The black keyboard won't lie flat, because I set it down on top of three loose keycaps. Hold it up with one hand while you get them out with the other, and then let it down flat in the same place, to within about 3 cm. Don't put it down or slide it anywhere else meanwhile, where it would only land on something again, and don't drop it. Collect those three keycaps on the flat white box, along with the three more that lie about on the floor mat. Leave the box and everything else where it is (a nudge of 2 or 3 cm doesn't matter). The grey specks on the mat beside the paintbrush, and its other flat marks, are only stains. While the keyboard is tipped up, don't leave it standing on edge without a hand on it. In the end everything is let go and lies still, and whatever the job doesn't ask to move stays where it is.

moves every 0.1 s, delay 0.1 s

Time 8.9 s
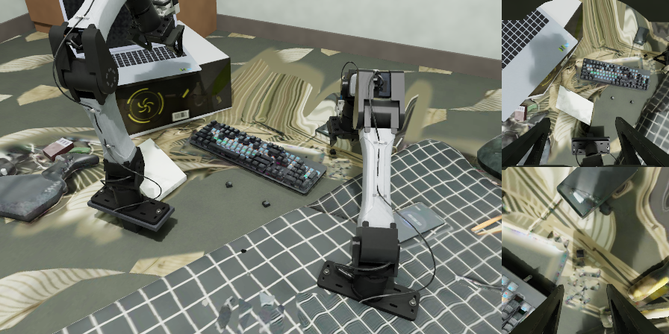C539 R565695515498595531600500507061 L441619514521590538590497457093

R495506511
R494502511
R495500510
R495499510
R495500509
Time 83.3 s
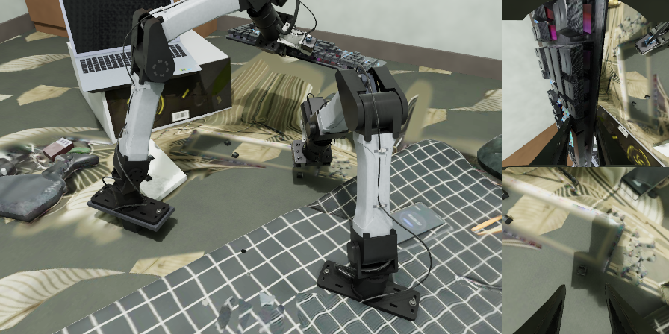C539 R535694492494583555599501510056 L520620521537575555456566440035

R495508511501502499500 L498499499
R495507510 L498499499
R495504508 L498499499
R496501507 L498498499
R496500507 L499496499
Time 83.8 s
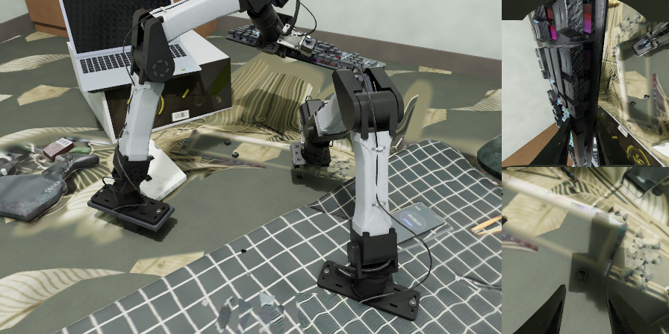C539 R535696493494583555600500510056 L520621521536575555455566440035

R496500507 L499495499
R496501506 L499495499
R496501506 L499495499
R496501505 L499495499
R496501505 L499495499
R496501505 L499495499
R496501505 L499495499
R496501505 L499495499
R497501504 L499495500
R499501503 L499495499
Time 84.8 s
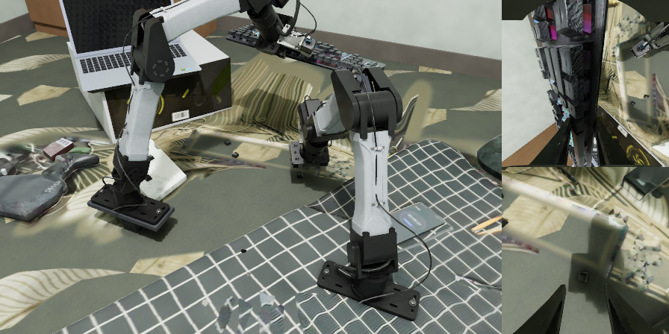C539 R534697494495583556600500509056 L520621521536575555455566440035

R500500502 L499495499
L499495500
L499495500
L499496500
L499496499
R498508501 L499496500
R497516501 L499496500
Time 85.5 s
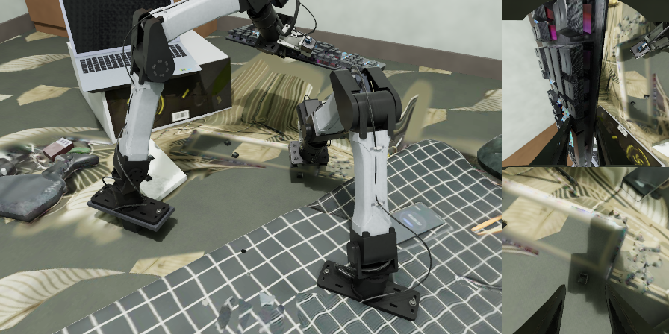C539 R533697495495582557600500509056 L520621521536575555455566440035

R498522499 L499496500
R499521497 L499496500
R501516496 L500496500
R501514495 L500496500
R501513494 L499496500
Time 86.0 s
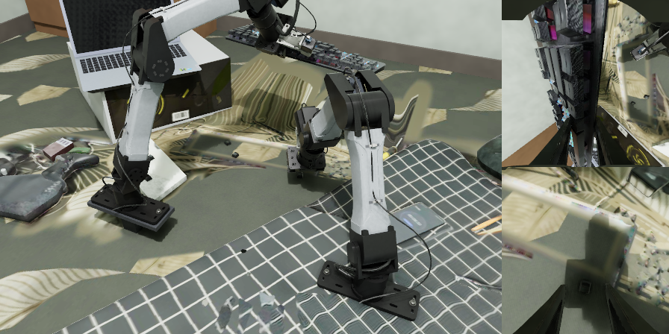C539 R532703497495582558600500509056 L520621521536575555455566440035

R501514493 L499496500
R501515492 L500496500
R502516492 L500496500
R502516491 L500496500
R502514490 L499496500
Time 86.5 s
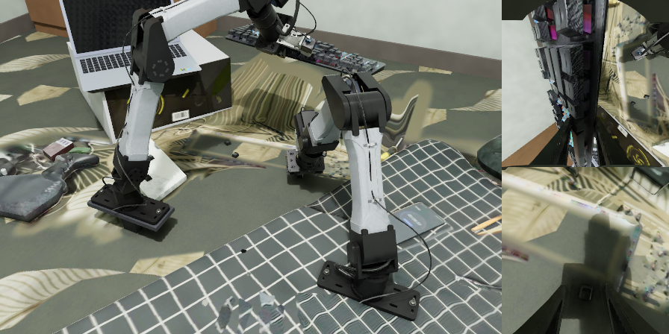C539 R532706498495581558600500509056 L520621521536575555455566440035

R503511490 L500496500
R503509490 L500496500
R503508490 L500497500
R503509490 L500497500
R503509490 L499497500
R503509490 L500496500
R502509490 L499497500
R503508490 L500496500
R503508490 L500496500
R502508490 L500496500
R502508490 L500496500
R503508490 L500496500
R503508490 L499496500
R502508490 L500496500
R502507491 L500497500
R502507491 L500496500
R502507491 L500497500
R502507491 L500497500
R503508488 L500497500
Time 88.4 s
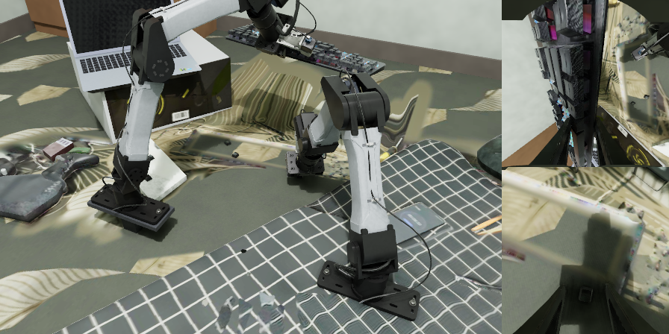C539 R532707497495581558600500509056 L520621521536575555455566440035

R503508487 L500496500
R502506488 L499497500
R502506487 L500496500
R502506487 L499497500
R502506488497500500500 L500497500
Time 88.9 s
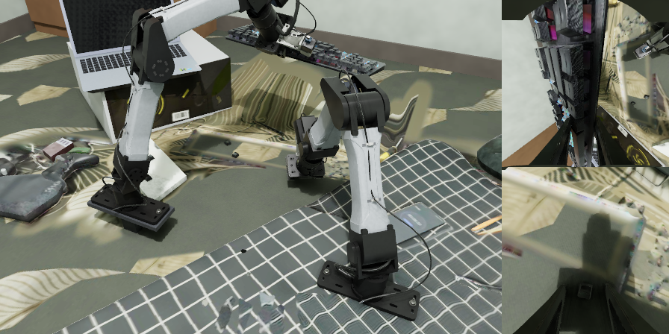C539 R533708496495580559600500509056 L520621521536575555455566440035

R502506488497500500500 L500497500
R502506488496500500500 L500497500
R502506488496500500460 L500497500
R501506488496500500460 L500497500
R501506488496500500474 L500497500
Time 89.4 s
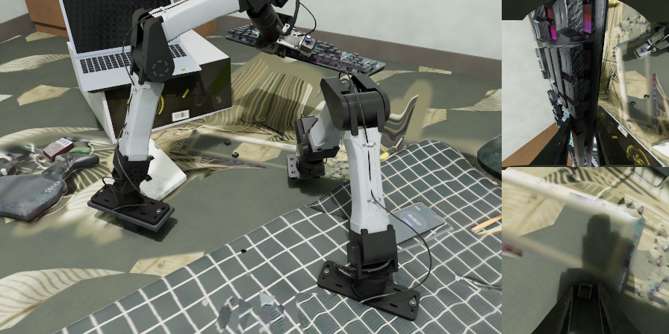C539 R532708496495580560600500509018 L520621521536575555455566440035

R503506489496500499490 L500497500
R503506489496500499491 L500497500
R503506489496500499491 L500497500
R503505489496500499490 L500497500
R503505489496500499490 L500497500
R503505489496500499490 L500497500
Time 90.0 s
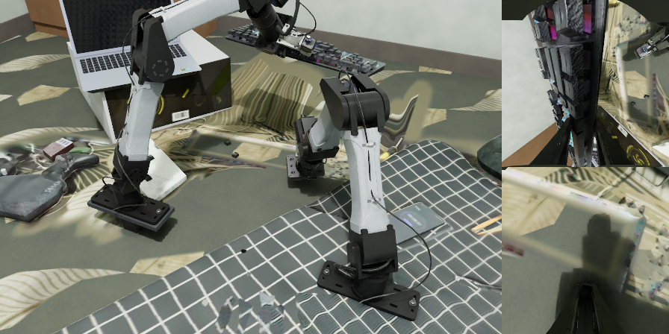C539 R532708496495580560600500508018 L520621521536575555455566440035

R503505489496500499490 L500497500
R503505489496500499490 L500497500
R502505490497500499490 L500497500
R502504492 L500497500
R502504494 L500497500
R501504494 L500497500
R501504494 L500498500
R501504494
R501504495
R501504495
R501504495
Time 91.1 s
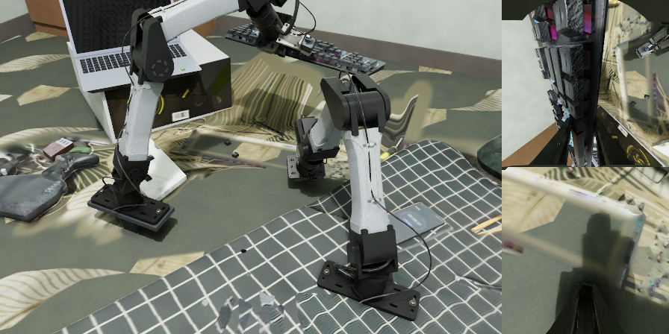C539 R533708494495581559600500508018 L520620521537575555455566440035

R501504495
R501504495
R501504496
R501504496
R501504496
R501504496
R501504496
R501504496
R501504496
R501485497
R501466499
R490451505502498501490
R477436519508496502490
R476439529513497504490
R466444538517495505490
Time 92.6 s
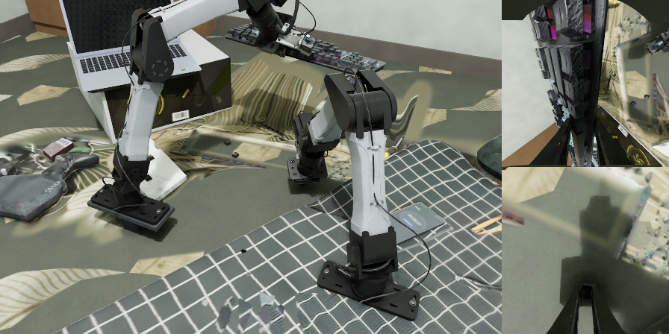C539 R531703485497589546599497512018 L520620521537575555455566440035

R460454536516493506490
R451459532514491506490
R461463530513493505490
R460467529512493506490
R457472527511492506490
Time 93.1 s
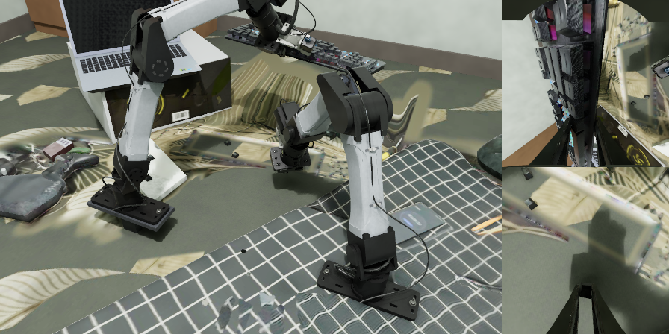C539 R518697488490585551598498521018 L520620521537575555455566440035

R448473527511490506490
R458477525509492505490
R458478524509492506490
R455477525509492506490
R446477524510490507490
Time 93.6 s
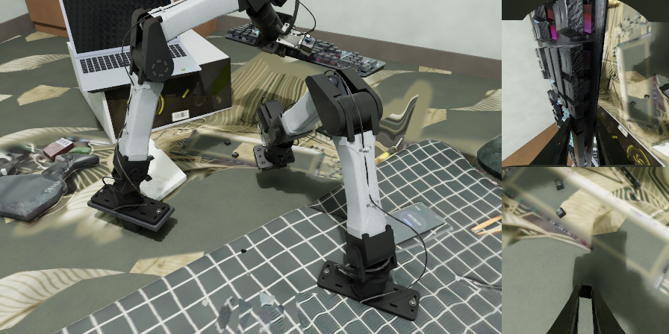C539 R505696490484583553595499531018 L520620521537575555455566440035

R455477522509491506490
R455477522509491506490
R452476524509490507490
R444476523509488507490
R454477520508490507490
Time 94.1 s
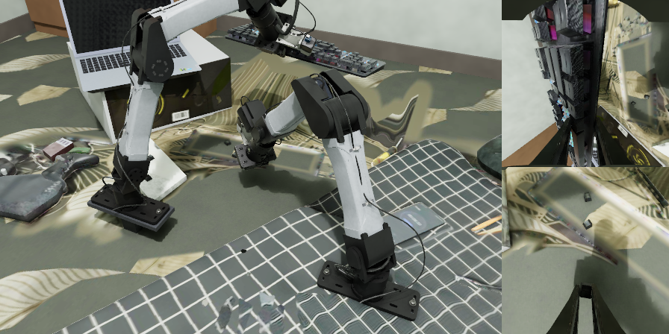C539 R490695492477581553591499541018 L520620521537575555455566440035

R453478519508490507490
R450477519508490507490
R442476520508488507490
R452477517508490507490
R452476517508489507490
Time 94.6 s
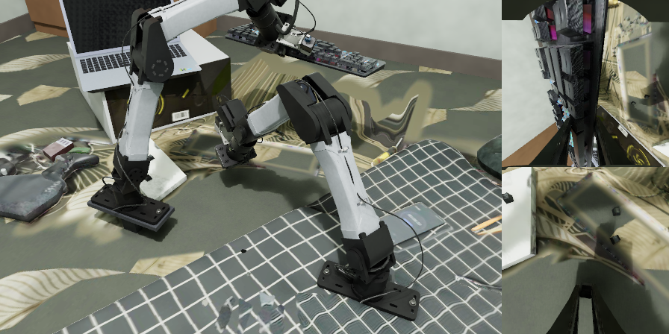C539 R476695493470580552586499551018 L520620521537575555455566440035

R450477518508489507490
R442476519508487508490
R452477515507489508490
R451476514507489508490
R449476515507489507490
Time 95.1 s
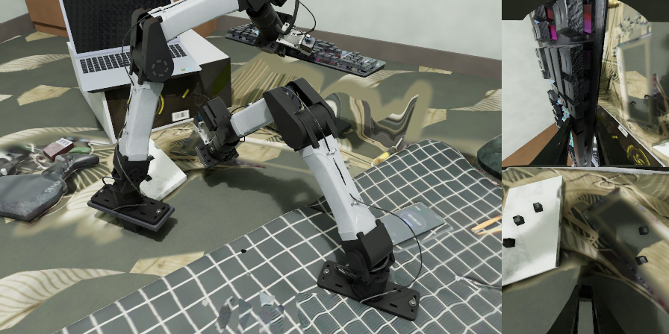C539 R463695494464579550581500559018 L520620521537575555455566440035

R441475517508487508490
R451476513508489508490
R452477512508489508490
R449477513507488508490
R442477515508486509490
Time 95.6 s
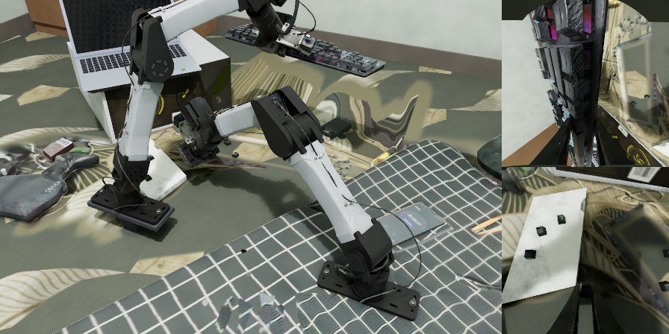C539 R448695496457577547574499568018 L520620521537575555455566440035

R453477511507488508490
R459486509507490508490
R463491510506492508490
R466494510506493508490
R474497508505494507490
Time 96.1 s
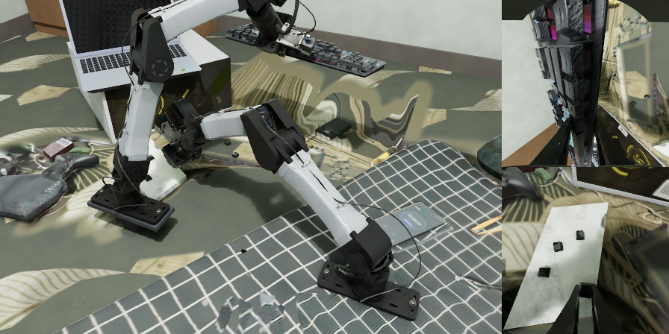C539 R436699497452575545567499574018 L520620521537575555455566440035

R480495507505495507490
R482490510506496507490
R482486511506497508490
R483484510506497508490
R483487510506497507490
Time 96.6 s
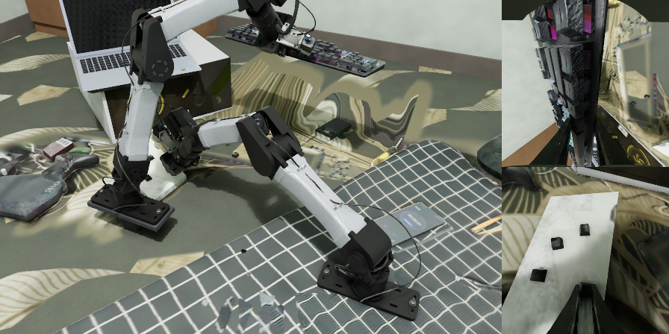C539 R435704497451575544566499575018 L520620521537575555455566440035

R484490509505497507490
R485493508505497507490
R485496507504497506490
R487497506503497505490
R488497505503497505490
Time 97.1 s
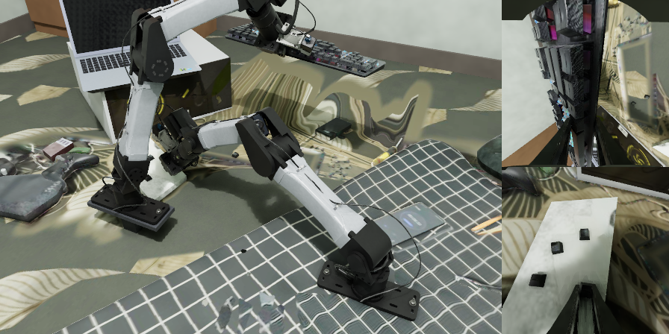C539 R434703497450574545566499575018 L520620521537575555455566440035

R488496505503497505490
R488497505503497505490
R488497505503497505490
R488497505503497505490
R489497505503497504490
R489497504503497504490
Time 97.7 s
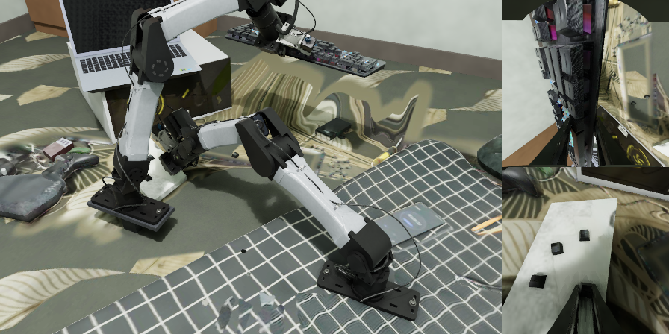C539 R434703498450573546566499575018 L520620521537575555455566440035

R489497505503497504490
R489497505503497504490
R489497505503497504490
R488497504503497504490
R489496505503497504490
R490497503502497504490
R490497503502497504490
R491497503502497504490
R491497503501497504490
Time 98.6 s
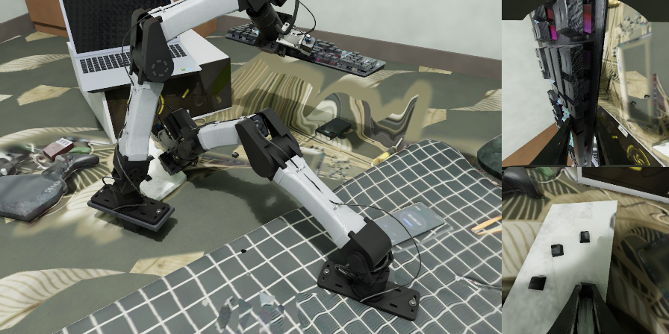C539 R433703498449572546566498575018 L520620521537575555455566440035

R491497503501497503490
R491497503501497504490
R492497502501498503490
R492497502501498503490
R492497502501498503490
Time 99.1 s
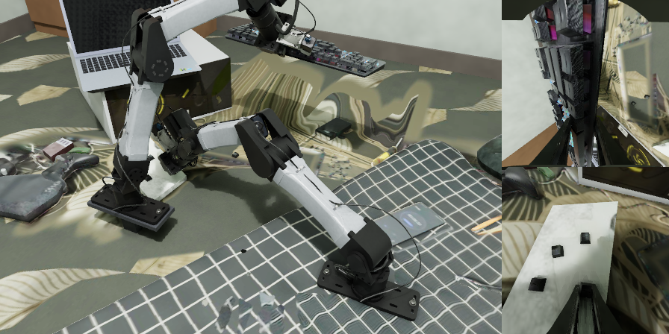C539 R433703498448572546565498576018 L520620521537575555455566440035

R492497502501498503490
R492497502501498503490
R492497502501498503490
R494497501501498503490
R495497501501498502490
R496498500
R497497500
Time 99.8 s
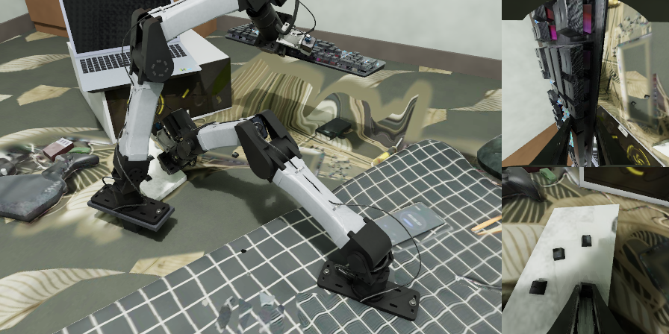C539 R432703499447571546565499576018 L520620521537575555455566440035

R497498500
R497498500
R497497500
R497497500
R497498500
R497498500
R497498500
R497497500
R497497500500499502519
R498498500500499502519
R498497501501499501513
R499497501
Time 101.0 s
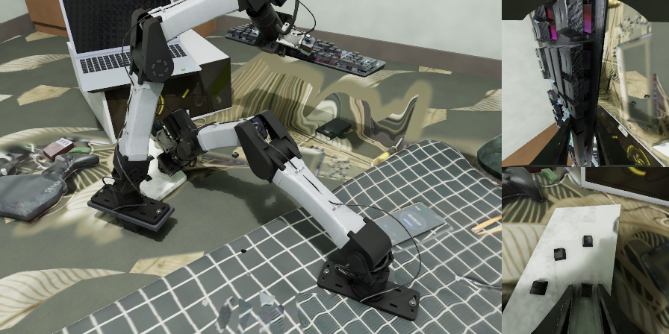C539 R431704499446571545564500577035 L520620521537575555455566440035

R499497501
R499497501
R502481498
R505465495
R516453496500501500500
R526441498
R534442509501502501507
R539446518502503502507
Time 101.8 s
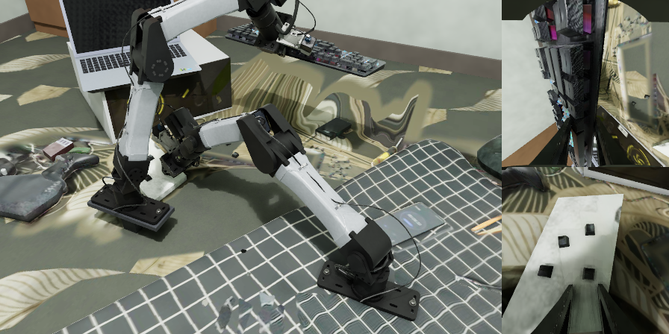C539 R436702494449575541563500578037 L520620521537575555455566440035

R547456526502504502500
R538465521502504501500
R536469517502503500505
R537468515502502500505
R541465516502502501500
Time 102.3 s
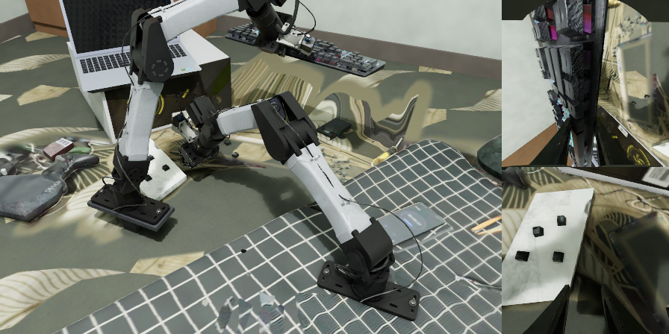C539 R451700499453579540566501576047 L520620521537575555455566440035

R532461517503502502500
R536461520503503502505
R538463518503503501505
R543465517502502500500
R533465516503502501500
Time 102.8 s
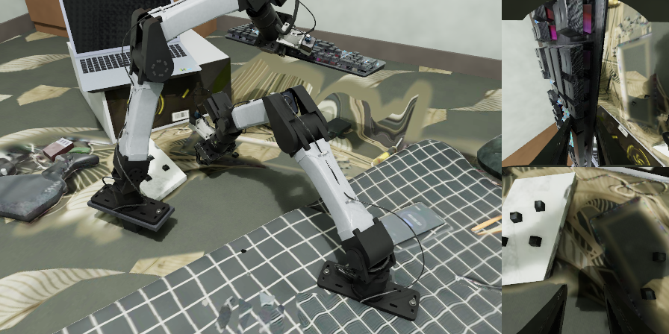C539 R465699504456581538567502574051 L520620521537575555455566440035

R534466517503503501506
R536467516503503500506
R538468516502502500500
R535467517503503500500
R528470517504502501500
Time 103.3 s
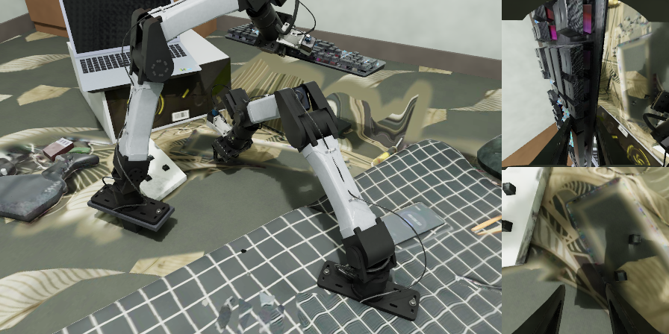C539 R478701508460584536570502572057 L520620521537575555456566440035

R520471517505501502500
R515474515505501502500
R514476515505501502500
R514478515504502502500
R513480514504502502500
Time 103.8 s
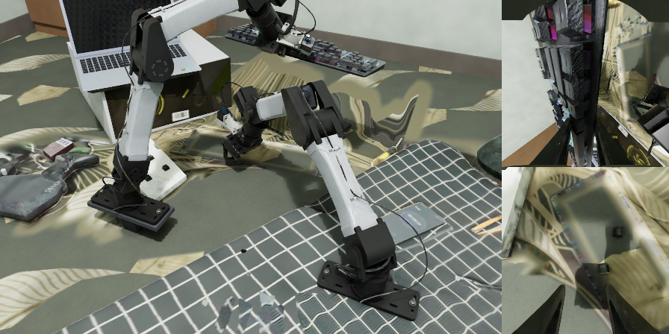C539 R482701511461584537570502572057 L520620521537575555456566440035

R513481515504502502500
R512483514504501501500
R512485515504501501500
R511486514503502501500
R509487512503502501500
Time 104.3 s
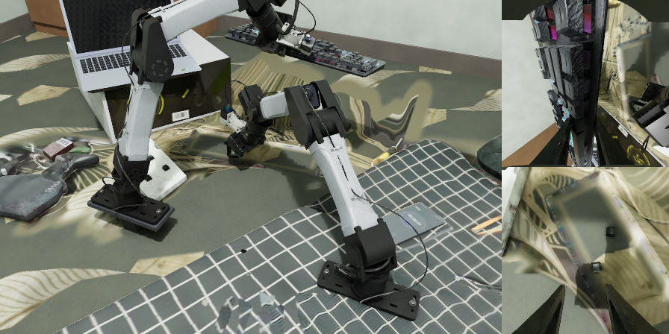C539 R485700513460584538570501572057 L520620521537575555456566440035

R508488510502502501500
R507488509502502501500
R507487509502502501500
R508487509502502501500
R507486509502502502500
R507486509503502502500
R507487509503502501500
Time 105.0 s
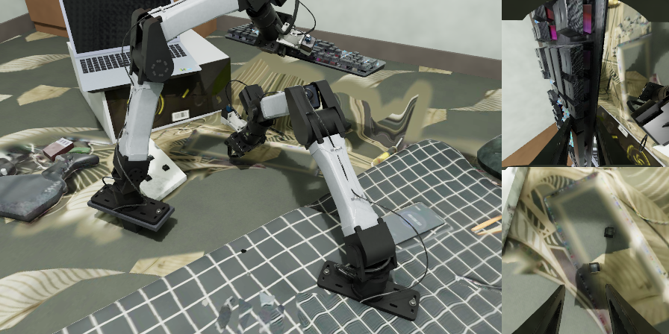C539 R485701513460584537570501572057 L520620521537575555456566440035

R508487509502502501500
R508487509502502501500
R508487509503502501500
R508487509503502501500
R508487509502502501500
R508493514502502501500
R507498520503502501500
R507503522502502501500
R508505519
R508499516502502501500
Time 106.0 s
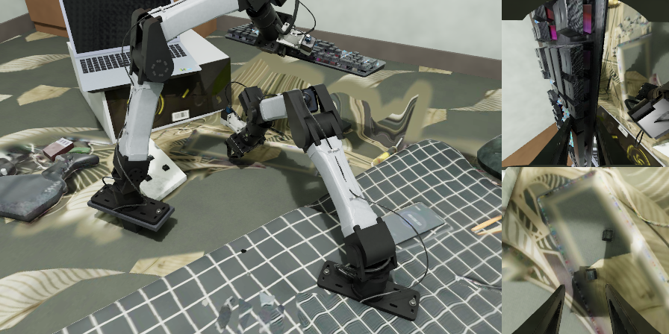C539 R484705517460584538570501572057 L520620521537575555456566440035

R507494514502502501500
R506491514503502502500
R506491514503502502500
R506494513503502501500
R506495514503502501500
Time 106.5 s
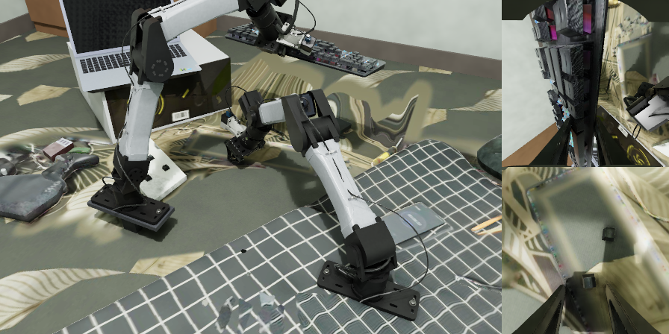C539 R484708518460584537570501572057 L520620521537575555456566440035

R507497513502502501500
R507498512502502501500
R508498509
R509498507
R509498507
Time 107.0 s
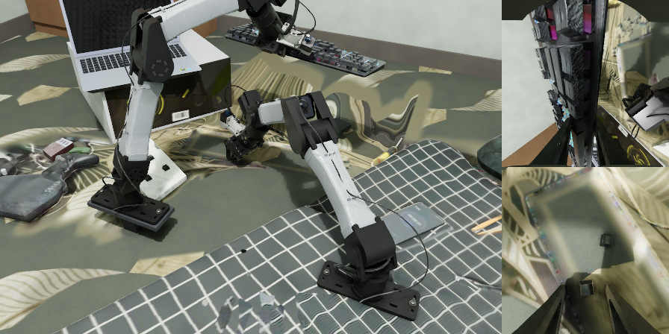C539 R483708520459583539569501572057 L520620521537575555456566440035

R510498507
R509498507
R509498507
R509498507
R509497507
R510498507
R509498506
R509498506
R509498506
R509498506
R509498506
R508498505
R505498504
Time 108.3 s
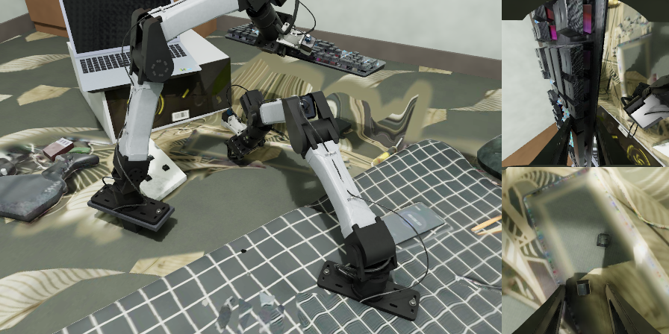C539 R485708521459582539570501571057 L520620521537575555456566440035

R502498502
R501498501
R501498501
R501498501
R500498501
R501498501
R501498501
R501498501
R501498501
R501498501
R500498501
R500498501500501499460
R500498501500501500460
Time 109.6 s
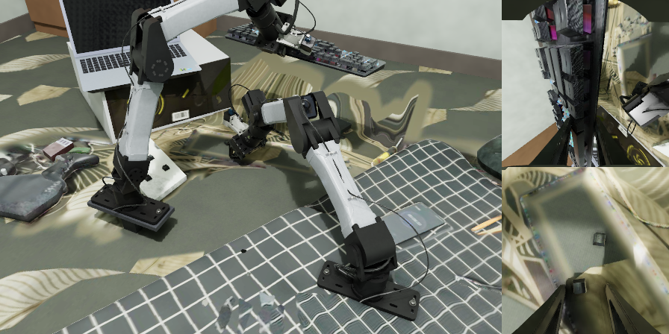C539 R486708522460583540570500571037 L520620521537575555456566440035

R499498500500501500472
R499498499500500500491
R499498499500500500493
R499498499500500500493
R499498499500500500493
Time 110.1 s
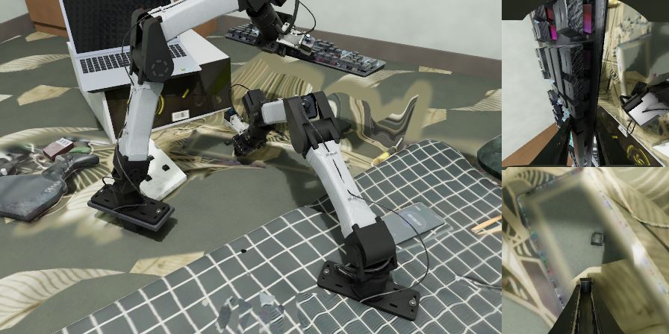C539 R486708522460583540571500571016 L520620521537575555456566440035

R499498499
R499498499
R499498499
R499498499
R499498499
R499498499
R499498499
R499498499
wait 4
R503481493
R507463487
R499449479501499501490
R488435478504497502490
R475441480506495504490
R462456478506492504490
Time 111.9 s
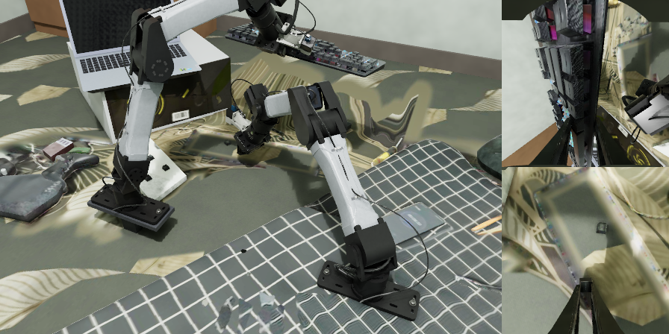C539 R488699514461584537570501571016 L520620521537575555456566440035

R455475474504491504490
R466487480502493503490
R468487481502494504490
R465482483504494505490
R460481479504493505490
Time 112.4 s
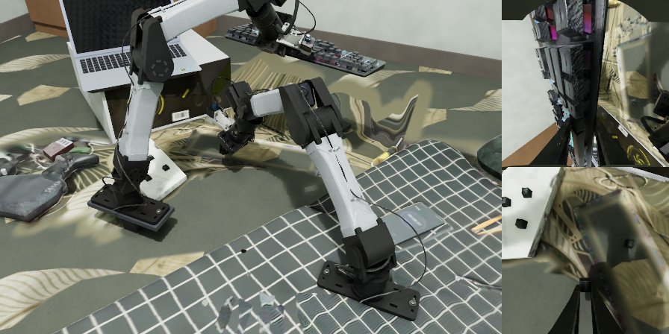C539 R475695506456583535563501578016 L520620521537575555456566440035

R465478482503493505490
R464476483504493505490
R463476483504493506490
R458476481504492506490
R463477483504493506490
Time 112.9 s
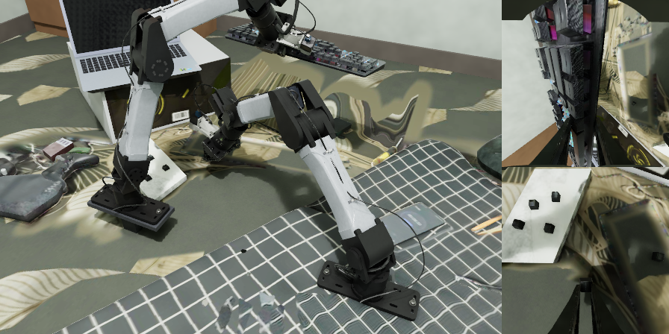C539 R461696497452582531555501583016 L520620521537575555456566440035

R461477483504493506490
R460477484504493506490
R456477481504492507490
R461477487504494507490
R460480486503493507490
